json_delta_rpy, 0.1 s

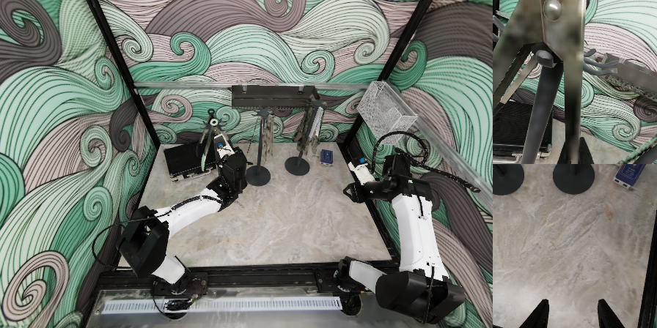R 257 -331 241, 54 16 -83, 27 -96 0, 44. L 401 132 334, 97 25 0, 23 -91 33, 6. Camera -147 74 865, 65 -2 -76, -2 -100 1

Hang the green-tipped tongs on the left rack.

{"left": {"position": {"x": -0.3, "y": 0.1, "z": 0.4}, "grip": 0.00}}
